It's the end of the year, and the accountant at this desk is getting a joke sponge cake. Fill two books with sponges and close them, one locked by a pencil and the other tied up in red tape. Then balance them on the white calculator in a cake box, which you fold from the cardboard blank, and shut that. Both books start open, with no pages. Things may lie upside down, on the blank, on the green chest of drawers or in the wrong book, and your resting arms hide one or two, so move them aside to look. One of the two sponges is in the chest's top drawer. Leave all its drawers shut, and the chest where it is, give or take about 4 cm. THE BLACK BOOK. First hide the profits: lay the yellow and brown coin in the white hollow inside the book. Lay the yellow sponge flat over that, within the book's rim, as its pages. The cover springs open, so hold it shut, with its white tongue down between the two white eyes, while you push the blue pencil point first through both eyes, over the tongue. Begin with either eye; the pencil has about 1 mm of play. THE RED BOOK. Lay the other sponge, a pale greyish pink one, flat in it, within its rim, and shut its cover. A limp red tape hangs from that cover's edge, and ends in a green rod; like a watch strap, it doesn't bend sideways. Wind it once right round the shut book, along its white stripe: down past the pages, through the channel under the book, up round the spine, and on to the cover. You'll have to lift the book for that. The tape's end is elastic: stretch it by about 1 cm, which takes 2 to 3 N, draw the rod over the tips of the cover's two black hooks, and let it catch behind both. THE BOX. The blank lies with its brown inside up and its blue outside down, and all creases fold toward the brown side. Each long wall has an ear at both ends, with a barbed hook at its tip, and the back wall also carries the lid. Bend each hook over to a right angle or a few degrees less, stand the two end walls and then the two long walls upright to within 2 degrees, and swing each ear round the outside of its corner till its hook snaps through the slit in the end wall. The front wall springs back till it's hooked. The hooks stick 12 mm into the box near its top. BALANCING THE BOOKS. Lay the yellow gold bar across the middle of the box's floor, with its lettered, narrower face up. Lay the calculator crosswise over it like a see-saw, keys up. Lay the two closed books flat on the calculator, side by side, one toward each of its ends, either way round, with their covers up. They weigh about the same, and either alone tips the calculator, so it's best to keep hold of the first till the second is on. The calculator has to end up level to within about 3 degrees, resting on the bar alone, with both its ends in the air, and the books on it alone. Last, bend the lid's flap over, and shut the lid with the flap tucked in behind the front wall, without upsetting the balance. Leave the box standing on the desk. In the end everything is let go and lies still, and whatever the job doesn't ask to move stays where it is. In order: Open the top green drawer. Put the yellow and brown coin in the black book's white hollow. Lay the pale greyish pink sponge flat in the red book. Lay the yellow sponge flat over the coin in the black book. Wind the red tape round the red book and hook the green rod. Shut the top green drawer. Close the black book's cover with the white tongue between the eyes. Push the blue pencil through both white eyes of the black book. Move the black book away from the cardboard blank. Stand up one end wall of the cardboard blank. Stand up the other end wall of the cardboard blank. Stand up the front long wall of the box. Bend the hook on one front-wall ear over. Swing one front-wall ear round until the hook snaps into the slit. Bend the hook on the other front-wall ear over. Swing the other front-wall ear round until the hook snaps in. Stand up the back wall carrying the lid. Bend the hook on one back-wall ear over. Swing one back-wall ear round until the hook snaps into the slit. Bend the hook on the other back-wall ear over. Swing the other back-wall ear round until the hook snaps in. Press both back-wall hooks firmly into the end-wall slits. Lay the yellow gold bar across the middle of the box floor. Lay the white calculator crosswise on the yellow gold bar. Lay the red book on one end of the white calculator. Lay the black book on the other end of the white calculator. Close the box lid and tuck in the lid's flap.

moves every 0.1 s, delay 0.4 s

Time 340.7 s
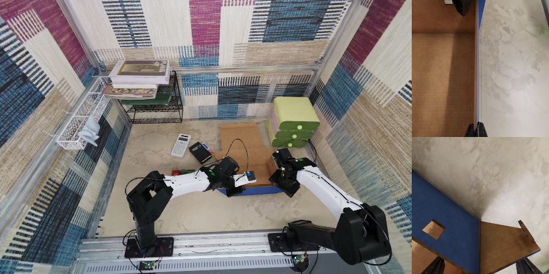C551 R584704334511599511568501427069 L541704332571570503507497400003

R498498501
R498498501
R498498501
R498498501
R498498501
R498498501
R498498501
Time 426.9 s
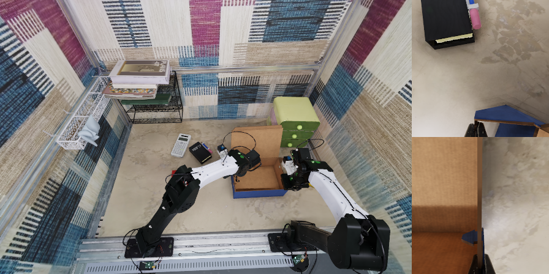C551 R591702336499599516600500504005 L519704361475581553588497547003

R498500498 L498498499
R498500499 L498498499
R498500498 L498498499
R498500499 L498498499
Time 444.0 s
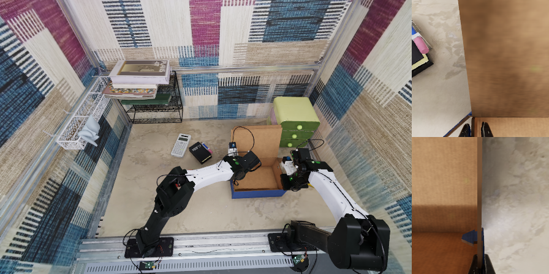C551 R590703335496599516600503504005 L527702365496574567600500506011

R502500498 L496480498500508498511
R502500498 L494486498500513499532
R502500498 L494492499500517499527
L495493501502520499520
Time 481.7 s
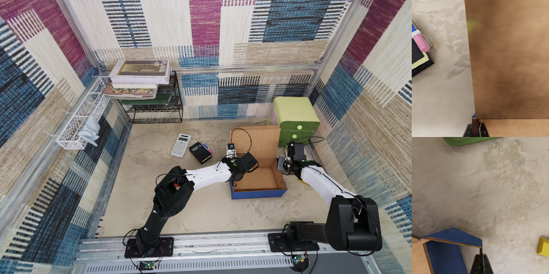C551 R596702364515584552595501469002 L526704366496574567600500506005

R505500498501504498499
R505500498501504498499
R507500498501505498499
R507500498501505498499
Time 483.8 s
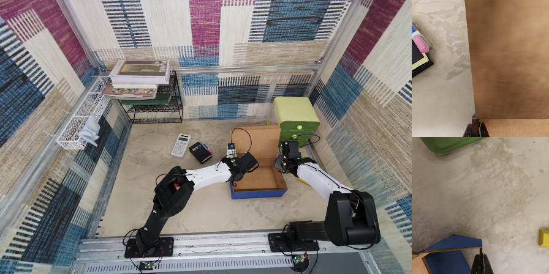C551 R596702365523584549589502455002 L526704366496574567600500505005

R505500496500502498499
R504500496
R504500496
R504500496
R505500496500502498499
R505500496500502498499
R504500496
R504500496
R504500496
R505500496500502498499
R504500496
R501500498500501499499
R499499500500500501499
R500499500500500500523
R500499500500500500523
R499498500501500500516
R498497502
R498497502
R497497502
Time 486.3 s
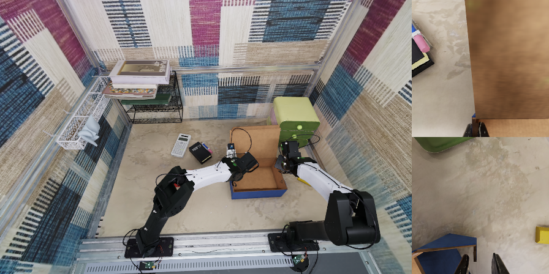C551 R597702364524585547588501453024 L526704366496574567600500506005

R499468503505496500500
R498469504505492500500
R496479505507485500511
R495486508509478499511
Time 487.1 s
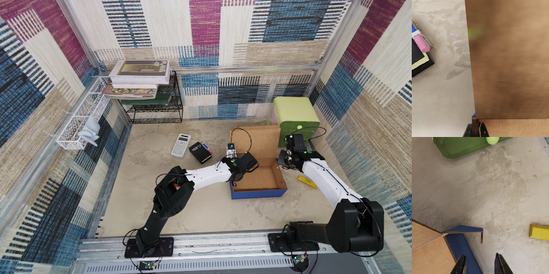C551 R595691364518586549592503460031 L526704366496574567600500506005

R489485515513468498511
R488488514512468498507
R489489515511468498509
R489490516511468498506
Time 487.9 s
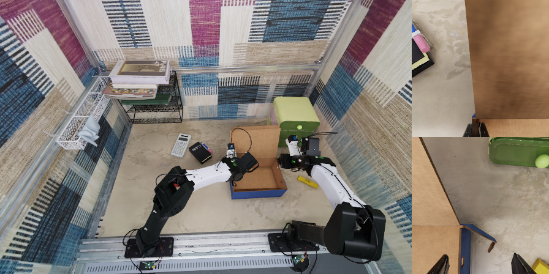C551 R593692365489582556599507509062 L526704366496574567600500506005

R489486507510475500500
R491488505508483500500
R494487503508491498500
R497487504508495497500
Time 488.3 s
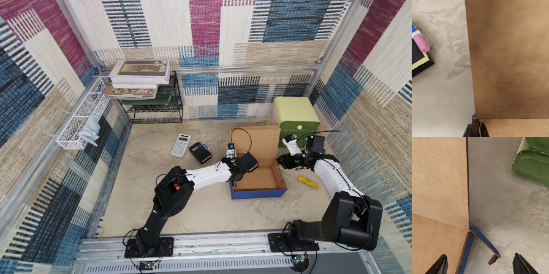C551 R592692368473579554593508536063 L526704366496574567600500506005

R498487505507497497500
R499487505507497498500
R500487505507498498500
R500487505507498498500
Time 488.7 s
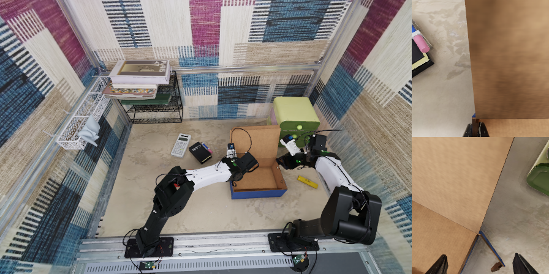C551 R590692368465578552587507548063 L526704366496574567600500506005

R500487505507498498500
R500487505507498498500
R500487505507498498500
R500487505507498498500
R500487505507498498500
R500487505507498498500
R500488504507498498500
R500491504505498499500
R499496502503499500500
R498499502
R498499501
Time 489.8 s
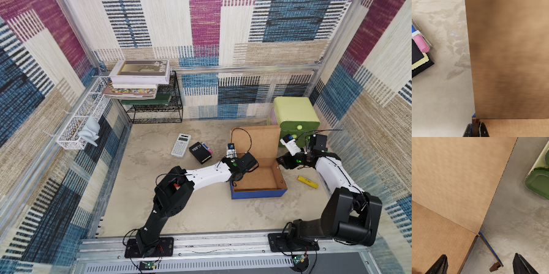C551 R591691368465577554587505549063 L526704366496574567600500505005

hold
hold
hold
R496514501500498501500
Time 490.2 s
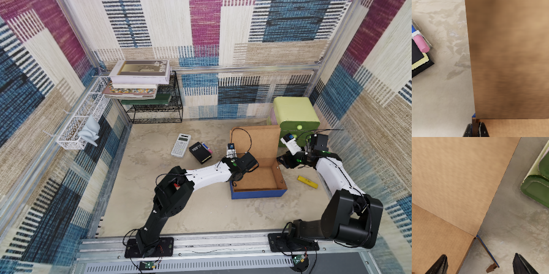C551 R591689369466576556587502550063 L526704366496574567600500505005

R494525502499497501500
R493532501498496501500
R494532503498496501500
R495528503499497501500
R496520503
R496518503
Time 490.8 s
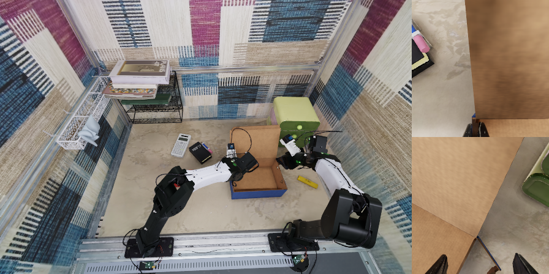C551 R590692369465575556586502551063 L526704366496574567600500505005

R496516502
R496517501
R496517500
R496514500
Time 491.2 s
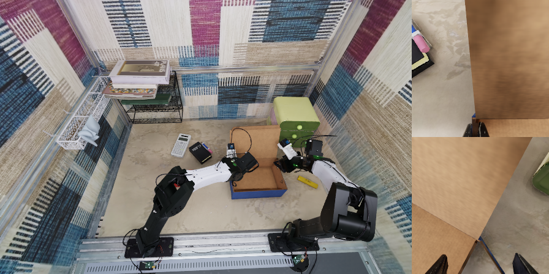C551 R590699369464576555586503552063 L526704366496574567600500505005

R497513499
R500508499498500499500
R502504500
R502504500
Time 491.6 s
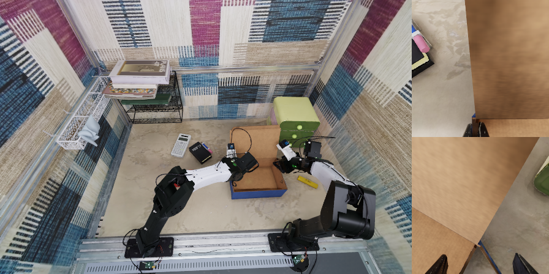C551 R589701370463574556585503553063 L526704366496574567600500505005

R502504500
R502504500
R502504500
R502504500
R502504500
R502504500
R502504500
R502504500
R502503500
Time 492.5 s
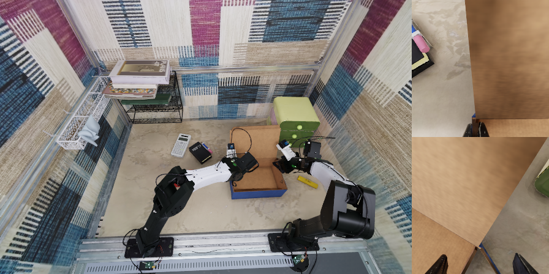C551 R589701370463574556585502553063 L526704366496574567600500505005

R502503500
R502503500
R502503500
R502503500
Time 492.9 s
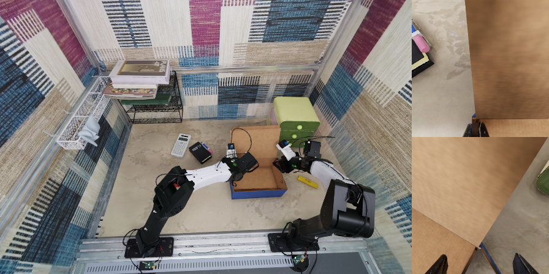C551 R589702370462575555585504553063 L526704366496574567600500505005

R502503500
R502503500
R501502500
R501502500
R501502500
R501502500
R501502500
R501502500
R501502500
R501502500
R501502500
R501502500
R502501497500501499493
R502501495500501500493
R503501494500501500487
R503500492501501500490
R506500494501510498487
R509500496502519496492
R511500497501525496488
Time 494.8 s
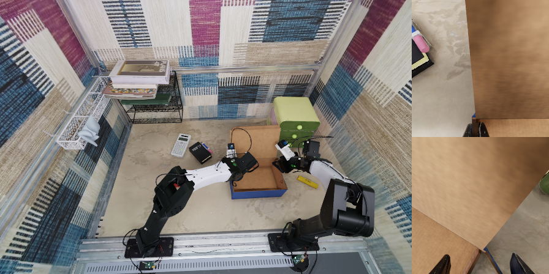C551 R588702370461575554584504555056 L526704366496574567600500505005

R511500498500528498491
R510500498499530500488
R509500498499530501492
R509499498500531501488
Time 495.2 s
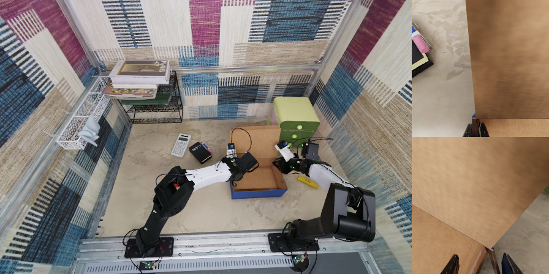C551 R587701369465573558587502550040 L526704366496574567600500505005

R508499499501531502491
R505497499502524502488
R502495499502516503492
R499492499503509504492
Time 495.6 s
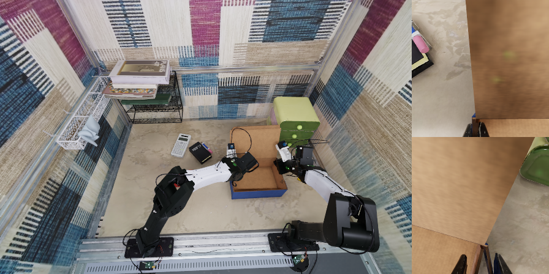C551 R588702369482575564596500528026 L526704366496574567600500505005

R498493499503506503493
R498493498503504502494
R498493498503502502495
R498494499502500502504
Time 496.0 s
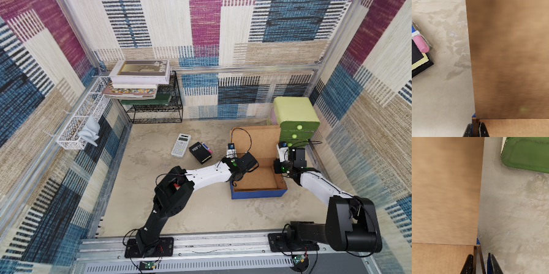C551 R588704369495576565600499508015 L526704366496574567600500505005

R497496499501499502500
R497496499501499502490
R497496499
R498496499
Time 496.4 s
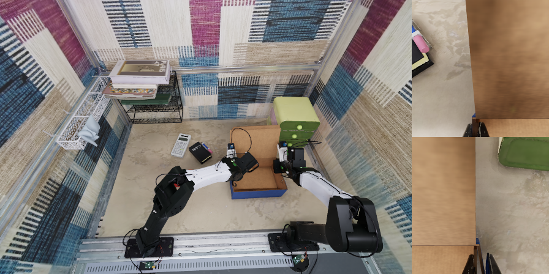C551 R588703369497576565600500505013 L526704366496574567600500505005

R498496499
R498496499
R497496499
R497496499
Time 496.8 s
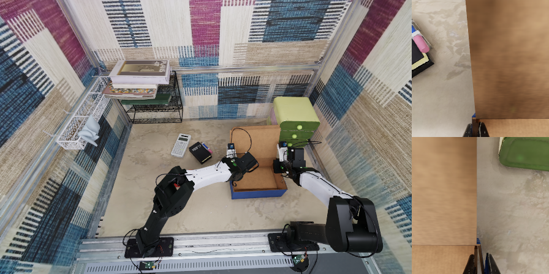C551 R588703369496576565600500506011 L526704366496574567600500506005

R497496499
R498496499
R498496499
R498496499
R497496499
R498496499
R498496499
R498496499
R497496499
R497496499
R497496499
R497496499501499502514
R498496499501500502506
R498496499
R497496500
R496496500
R497496500
R497496500
R498495503500499503500
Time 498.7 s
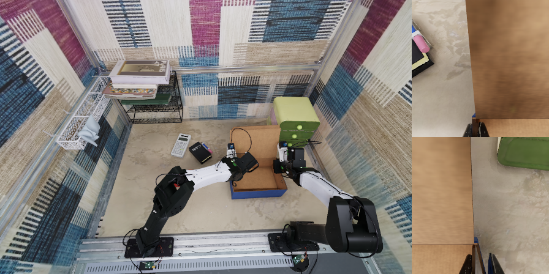C551 R588703368497576565600499505017 L526704366496574567600500506005

R498495505499499503500
R498494505500498503500
R496494506500498503500
R496495506501498503500
R496495506501498502500
R496495506502498502500
R496495506502499503500
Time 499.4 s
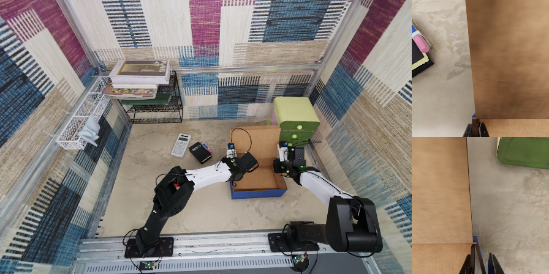C551 R589703368497577564600499505017 L526704366496574567600500506005

R495495506502499503493
R495495506502499502493
R495495506502500502494
R497495506
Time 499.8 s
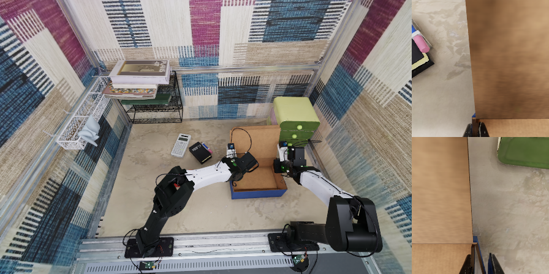C551 R589703368497577563600499505017 L526704366496574567600500506005

R499495506
R500495506
R500494505
R499493504503501501500
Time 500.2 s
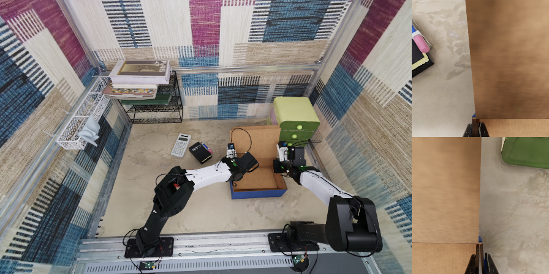C551 R588703368495577563600501507009 L526704366496574567600500506005

R499493505503501501493
R500493505503501501493
R501494504503501500500
R500494504503500500500
R500494504503500500500
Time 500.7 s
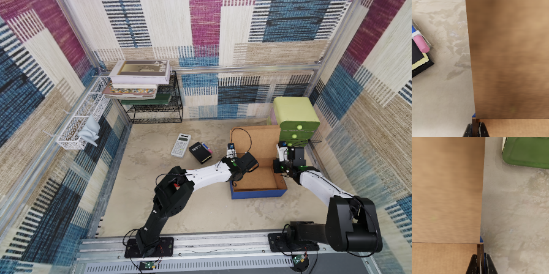C551 R587703368495577563600501507006 L526704366496574567600500506005

R501494504503500499496
R500494504503500499496
R500494504503500499496
R501493504503500499496
R501494504503500500496
R501493504503500500496
R500494504503500499496
R499493504503499499496
R500494504503500499496
R500494504503500499496
R501494504503500499496
R501494504503500499496
R501494504503500499496
R500497501501500500496
R500500498499500500496 L500501500
R500500498499500500518 L500501500500500500518
R499500498500500500518 L500501500500500500518
R499500498500500500514 L500501500500500500514
R498499499
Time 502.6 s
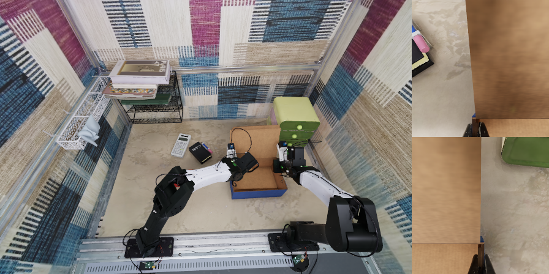C551 R587703368495577563600502505005 L526704366496574567600500506005

R498499499
R497499499
R497485499 L500483500501500499500
R497470500502499502500 L500465500502500497500
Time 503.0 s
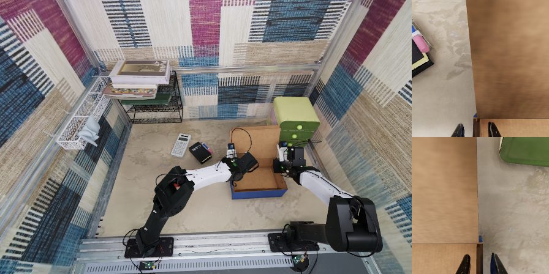C551 R588703368496577563600501505022 L526704366496574567600500505022

R497460501502499502500 L500456500502499497500
R497456503503499502500 L499450500502499497500
R497461501 L497452499
R497467498500499502500 L495459497
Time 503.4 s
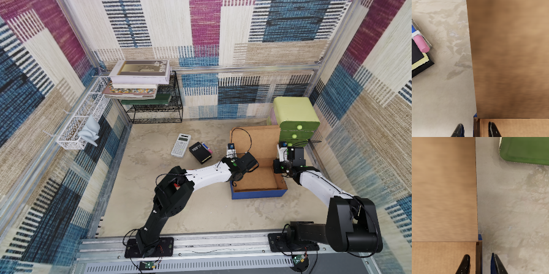C551 R588703367496578562600501505022 L526704366496574567600500505022

R497477498 L494473496
R497484499501499502500 L494483496
R497493500 L495494496
R497496501 L496498497499500501500
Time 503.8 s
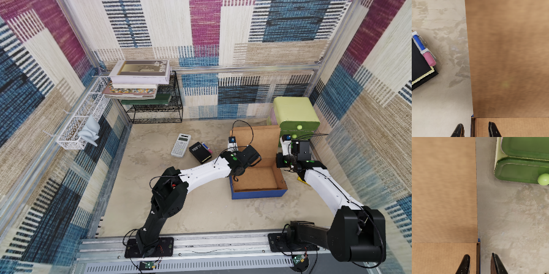C551 R588690369496576565600500505022 L527691367498572569600497505022

R497496503 L498500498
R497498503 L498503498499500501500
R497499504 L499506498
R496499504 L499506498
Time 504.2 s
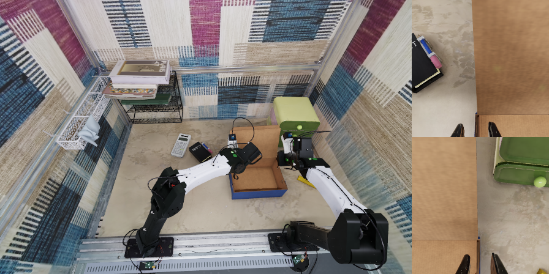C551 R588687369497576565600500505022 L526688367497573568600499505022

R496499504 L499506498
R497499504 L499506498
R497499504 L499506498
R497499504 L499506498
R496499504 L499505499
R497499504 L500503499
R497499504
R497499504
R496499504
R496499504
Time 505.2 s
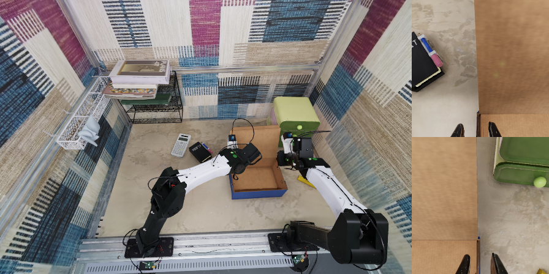C551 R588687369497576565600500505022 L526689366496573568600500505022

R497500503
R498500502
R498500502
R497501502
R497500502
